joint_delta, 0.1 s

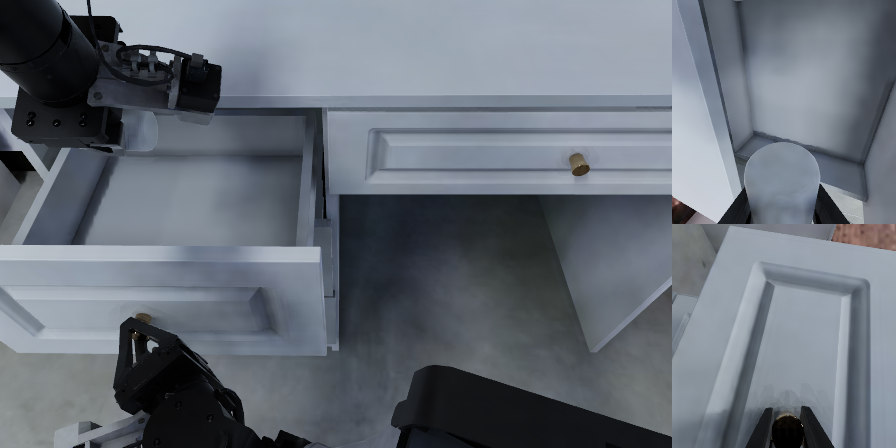R joints 69 118 49 62 27 -96, 248 221 -134, 74 66 -12, -1 18 98, 21. L joints -2 100 116 -82 -1 88, 383 223 26, 39 2 -92, -92 0 -39, 40. Camera 48 14 321, 60 1 -80, 1 -100 0

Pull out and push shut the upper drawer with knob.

R521472476484495508479 L500500500500500500460
